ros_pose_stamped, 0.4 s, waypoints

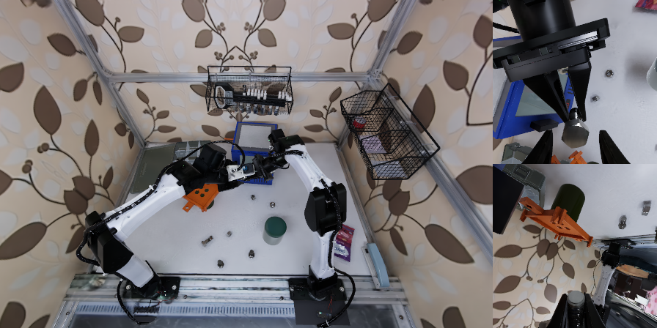R 347 -44 224, -17 83 -53, -86 -39 -33, 15. L 325 -20 257, 43 -59 -69, -89 -16 -42, 44. Camera -127 -61 895, 63 2 -78, 1 -100 -2
right_pose: {position: {x: 0.3474, y: -0.0445, z: 0.2241}, orientation: {x: -0.774, y: 0.405, z: 0.309, w: 0.376}}
right_gripper: {position: 0.0149}
left_pose: {position: {x: 0.3250, y: -0.0203, z: 0.2570}, orientation: {x: 0.653, y: -0.645, z: 0.391, w: 0.064}}
left_gripper: {position: 0.0443}

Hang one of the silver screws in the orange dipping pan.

right_gripper: {position: 0.0000}
left_pose: {position: {x: 0.3276, y: -0.0237, z: 0.2548}, orientation: {x: 0.655, y: -0.641, z: 0.394, w: 0.062}}
left_gripper: {position: 0.0447}
